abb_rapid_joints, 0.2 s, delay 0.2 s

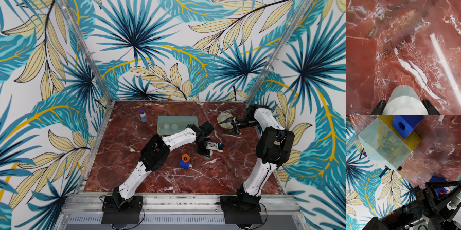R joints -13 114 94 -83 -58 28, 367 -246 172, 7 86 -51, -74 -30 -60, 55. L joints -53 135 113 -46 27 52, 259 -177 56, -18 -53 -83, -94 34 -1, 40. Camera -106 55 889, 62 -1 -78, 0 -100 1
T_ROB_R: MoveAbsJ [-13.5,113.5,94.0,-83.4,-58.2,28.3], vmax, fine, tool0;
T_ROB_R: g_MoveTo 55.0;
T_ROB_L: MoveAbsJ [-53.3,135.4,113.2,-46.4,27.2,51.7], vmax, fine, tool0;
T_ROB_L: g_MoveTo 40.1;

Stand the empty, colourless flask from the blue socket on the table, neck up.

T_ROB_R: g_MoveTo 55.8;
T_ROB_L: MoveAbsJ [-53.3,135.4,113.2,-46.4,27.5,51.7], vmax, fine, tool0;
T_ROB_L: g_MoveTo 32.1;
